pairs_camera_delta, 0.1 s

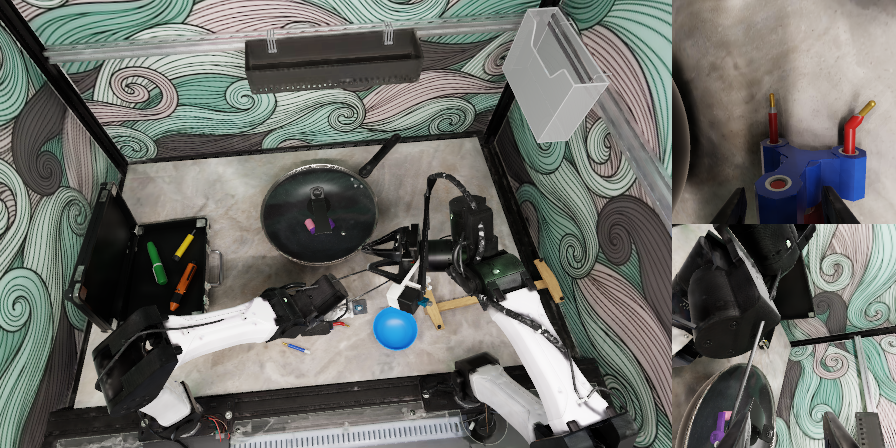R 65 61 728, -95 6 31, -24 -76 -60, 42. L -29 192 936, 24 8 97, 12 99 -11, 45. Camera 968, -3 -52 -86

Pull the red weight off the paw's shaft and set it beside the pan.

R: position x=+0 y=+0 z=+0 rotation rx=-0.1 ry=+0.0 rz=+0.0 grip=-1 | L: position x=+0 y=+0 z=+0 rotation rx=-0.1 ry=+0.0 rz=+0.0 grip=-4
